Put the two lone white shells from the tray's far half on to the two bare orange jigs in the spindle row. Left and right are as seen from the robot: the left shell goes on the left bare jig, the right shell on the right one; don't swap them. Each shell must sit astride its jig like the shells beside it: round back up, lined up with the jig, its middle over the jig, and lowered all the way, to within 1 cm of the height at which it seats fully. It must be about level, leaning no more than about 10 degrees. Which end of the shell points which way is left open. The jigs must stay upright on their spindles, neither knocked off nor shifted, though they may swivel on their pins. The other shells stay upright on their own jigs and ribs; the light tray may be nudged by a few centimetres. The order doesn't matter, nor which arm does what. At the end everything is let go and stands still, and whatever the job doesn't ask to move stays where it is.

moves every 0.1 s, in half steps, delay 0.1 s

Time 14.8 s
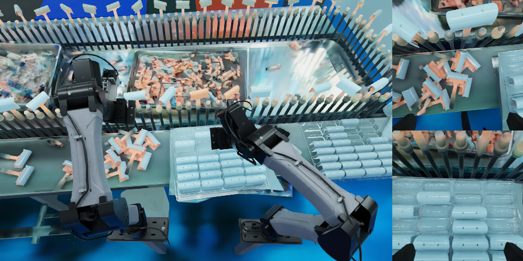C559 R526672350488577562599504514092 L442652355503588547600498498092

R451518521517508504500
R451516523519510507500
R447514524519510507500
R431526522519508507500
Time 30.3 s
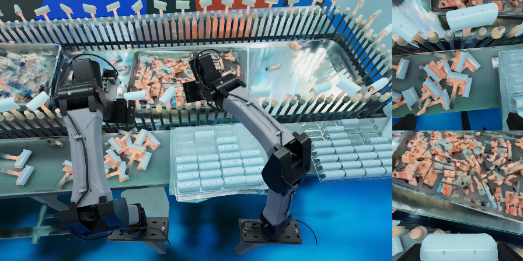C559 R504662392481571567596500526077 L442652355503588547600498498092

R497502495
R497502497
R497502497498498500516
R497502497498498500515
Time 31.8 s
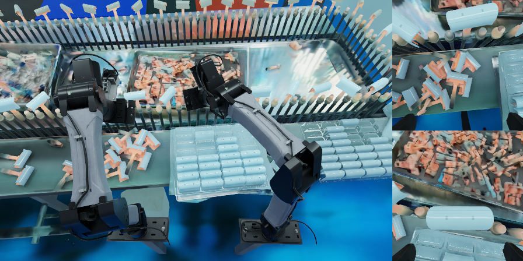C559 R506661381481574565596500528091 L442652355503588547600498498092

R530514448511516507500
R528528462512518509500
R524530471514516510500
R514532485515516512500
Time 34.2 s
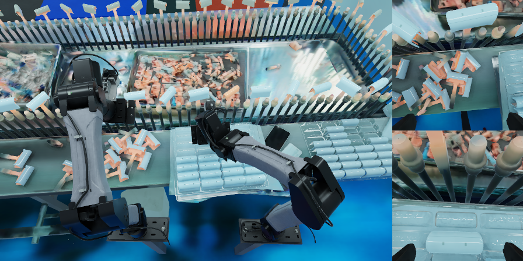C559 R512691368486568572599504515091 L442652355503588547600498498092

R497506503
hold
hold
hold
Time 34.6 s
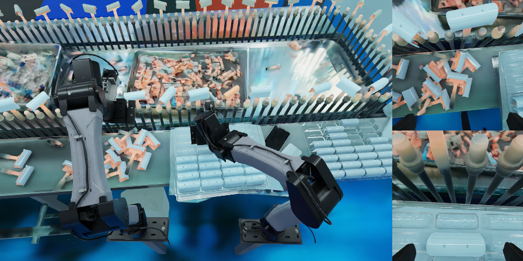C559 R511691369487568573599504514091 L442652355503588547600498498092

hold
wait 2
R498504500
R494508500498502500500
R493516502
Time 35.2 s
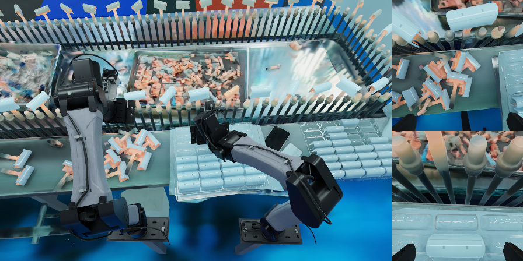C559 R511692369488567573599504513091 L442652355503588547600498498092

R495520503497502497500
R499520504497502497500
R500520502497500497500
R500512502
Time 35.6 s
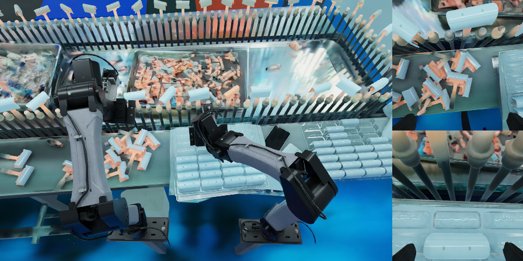C559 R511696369489569571599503512091 L442652355503588547600498498092

R500512502497500497500
R500512502
R500516502497500497500
R500512502497500497500
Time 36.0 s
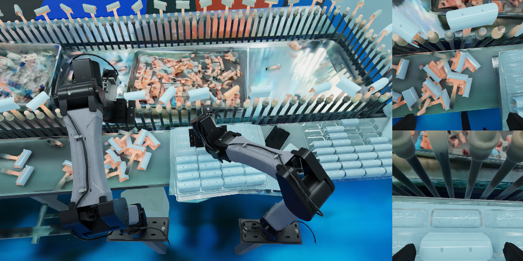C559 R511698369491571570599501512091 L442652355503588547600498498092

R500510502
R500506502
hold
hold
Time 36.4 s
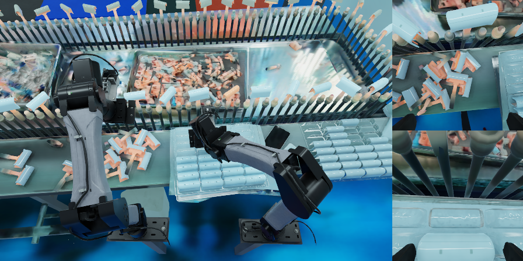C559 R511700369491571569599500512091 L442652355503588547600498498092

hold
R500502498499500498479
R500502498499500498479
R500502498498500500489
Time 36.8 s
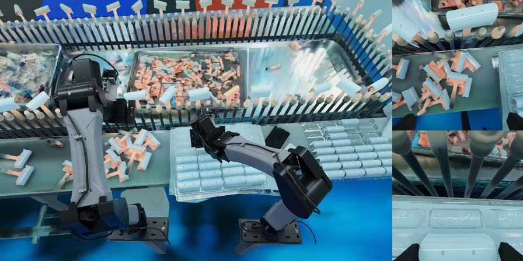C559 R511700369492571570599500512079 L442652355503588547600498498092

R499502498498500500493
R499502498498500500493
R500502498498500500493
R500496500
R498494500
R498488500500500502490
R498480501501500502490
R498472500505500505504
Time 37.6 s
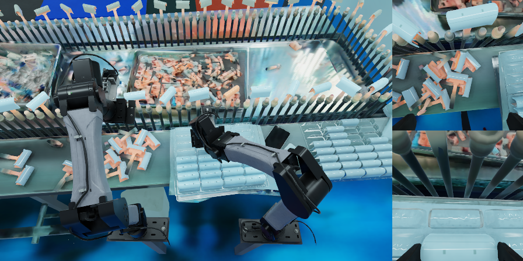C559 R511700369492571570599500512077 L442652355503588547600498498092

R498462500506500508500
R500448500510500511500
R500434500511500513500
R500414498516498517490
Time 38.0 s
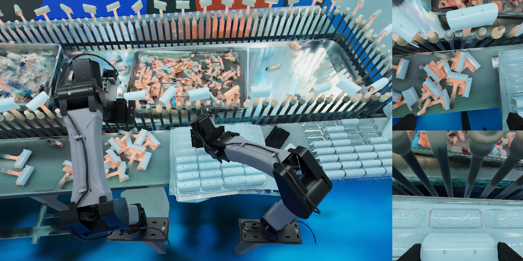C559 R511699369491571570599500512077 L442652355503588547600498498092

R500402498520498519504
R501390496521498522500
R503386495523498522500
R508380494516492517490
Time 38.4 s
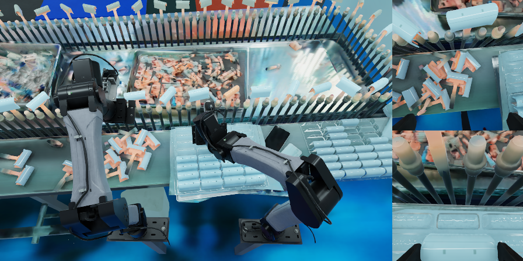C559 R511690369487566574599506512077 L442652355503588547600498498092

R514374495510484509490
R527364499504470501504
R546360499499456496500
R559374496497446489500
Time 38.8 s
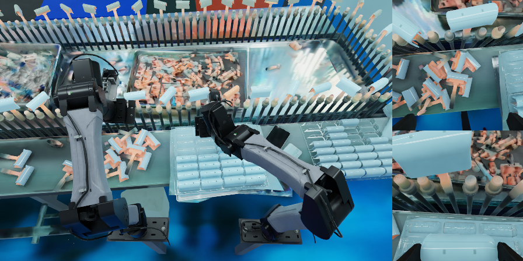C559 R514674370481563576598509517077 L442652355503588547600498498092

R558388490493438486500
R556406490492432483500
R555414493491430485500
R544438507491434487500
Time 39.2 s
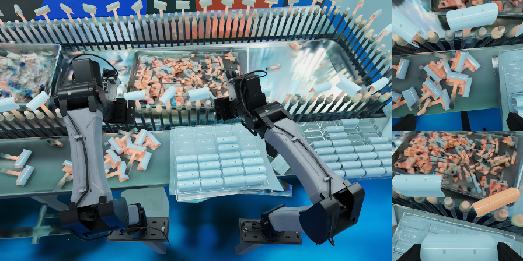C559 R528657375472566570594504534077 L442652355503588547600498498092

R526464511490440489490
R511480507490446491490
R506478501495454495504
R501470496500464500500
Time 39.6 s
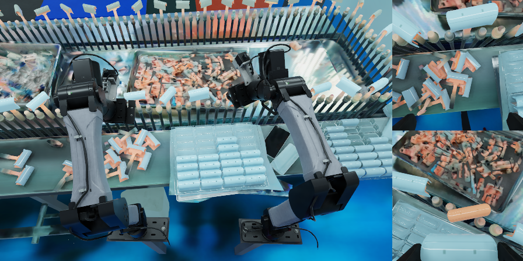C559 R536652381464572559586501551077 L442652355503588547600498498092

R497472497503472503500
R491474502503478503500
R492478508505482505500
R493478511505486505500
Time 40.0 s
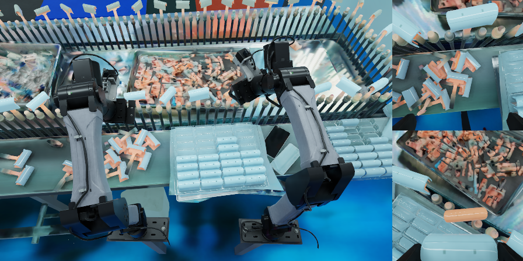C559 R537652383460574554581501558077 L442652355503588547600498498092

R498476508507488506500
R496472509507488506500
R496472509509488506500
R496472509507490506500
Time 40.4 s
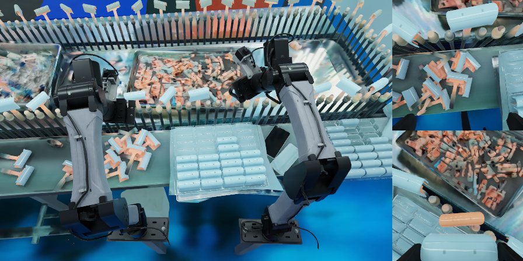C559 R537652386460575553580501560077 L442652355503588547600498498092

R495474503507490506500
R494472499509490506500
R495472495509490506500
R495472495507490506500
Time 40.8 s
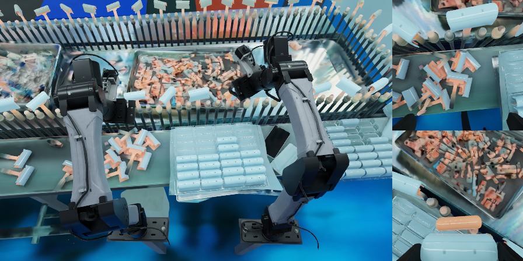C559 R538652387460575553580501560077 L442652355503588547600498498092

R495472495507490506500
R495474495507492506500
R493484494505494503500
R495490495
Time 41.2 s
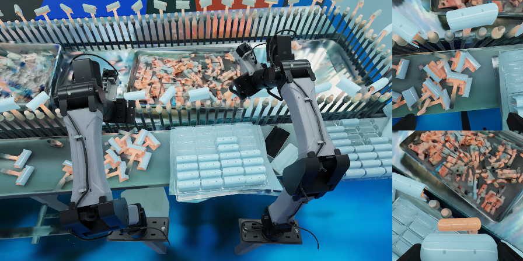C559 R537650387457573553578501562077 L442652355503588547600498498092

R499492496502498500490
R499492496502500500504
R500494498
R502494499
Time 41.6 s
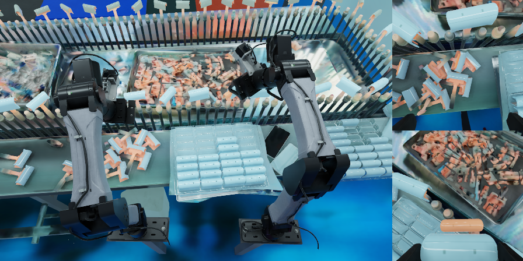C559 R537650387455572552577502563077 L442652355503588547600498498092

R500494498
R500494498
R502494499502500500490
R502494499502500500504
R500494498
R500494498
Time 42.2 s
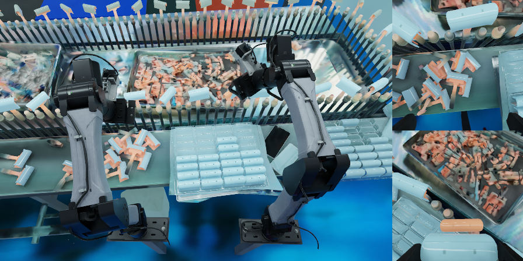C559 R537650387455572552577502563077 L442652355503588547600498498092

R500494498502500500490
R500496498502500500504
hold
hold
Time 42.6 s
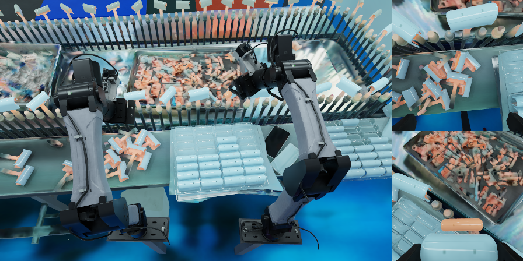C559 R537649386455572553577501563077 L442652355503588547600498498092

R500504502
R500506502
R500506502
R492506516498502500490
R482508530498502500504
R478512538
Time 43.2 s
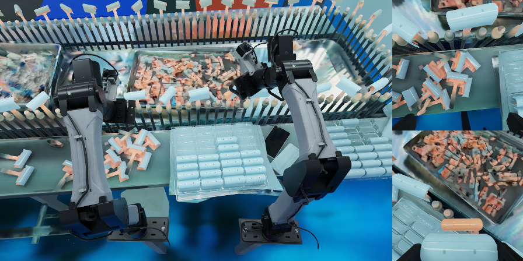C559 R537648386455571554577501563077 L442652355503588547600498498092

R477526544
R482542537494504499490
R490544531496506499504
R496544526497506497500
